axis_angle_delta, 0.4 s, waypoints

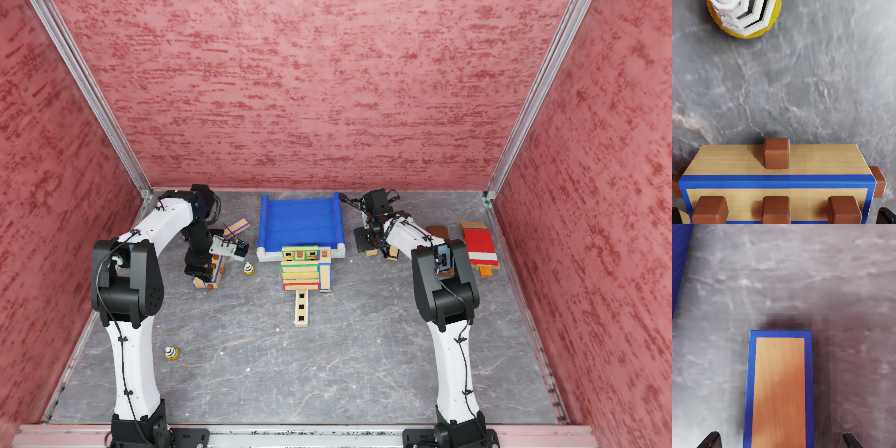R 525 -161 26, 46 12 -88, 26 -97 0, 58. L 426 277 49, -1 0 -100, -100 4 1, 95. Camera -126 -62 893, 64 0 -77, 0 -100 0

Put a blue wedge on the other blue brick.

right position: 0.8 0.2 0.1; rotation: -0.06 -0.94 -0.32 1.1; gripper: 5.7
left position: 0.0 -0.1 -0.3; rotation: 0.68 -0.73 -0.07 0.3; gripper: 9.6
